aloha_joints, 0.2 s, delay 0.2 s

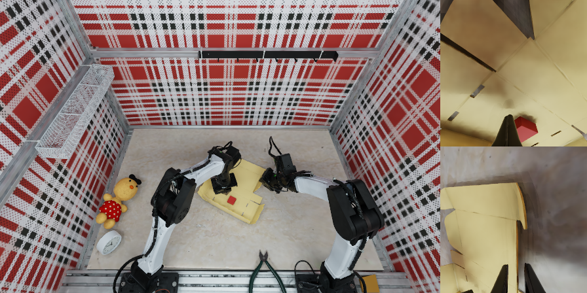R joints 18 108 59 -9 -14 53, 397 -131 36, 42 39 -82, -40 -73 -55, 18. L joints -35 129 101 -60 8 -49, 345 36 29, -6 -13 -99, 24 -96 11, 0. Camera -96 57 911, 62 1 -78, 1 -100 0
[-0.615, 2.246, 1.760, -1.050, 0.140, -0.853, 0.00, 0.319, 1.879, 1.030, -0.164, -0.240, 0.933, 0.19]

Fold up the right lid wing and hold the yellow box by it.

[-0.613, 2.276, 1.717, -1.010, 0.140, -0.868, 0.00, 0.321, 1.890, 1.036, -0.161, -0.247, 0.938, 0.00]
